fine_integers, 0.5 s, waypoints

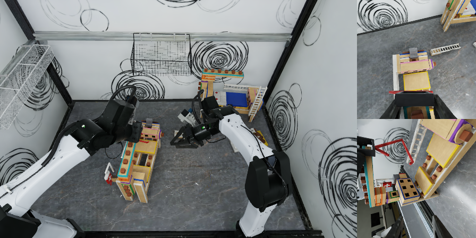R 296 -55 232, -14 85 -51, 26 -47 -85, 36. L 329 98 294, 68 -21 -70, -29 -96 1, 42. Camera -131 -49 897, 64 -2 -77, -1 -100 1
29604,-5546,23237,-20746,-3568,-119,3590,32924,9753,29414,27587,-3977,11528,4165

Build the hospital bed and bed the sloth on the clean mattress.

29604,-5546,23238,-20745,-3570,-124,3602,32038,9790,28994,28592,-1651,11773,0
